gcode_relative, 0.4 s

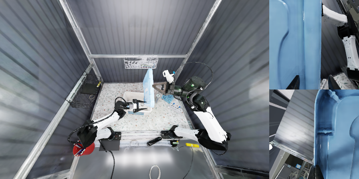R 162 -48 583, 20 97 10, 49 -1 -87, 1. L 145 -16 386, -15 -94 30, -87 -2 -48, 42. Camera -121 68 902, 63 -1 -77, -2 -100 0

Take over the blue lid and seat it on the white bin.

T1 G91 G1 X-1.1 Y-1.2 Z1.4 A0.1 B-0.3 C-0.1 S0.0
T2 G91 G1 X0.2 Y0.3 Z-0.3 A0.1 B0.0 C-0.3 S37.3
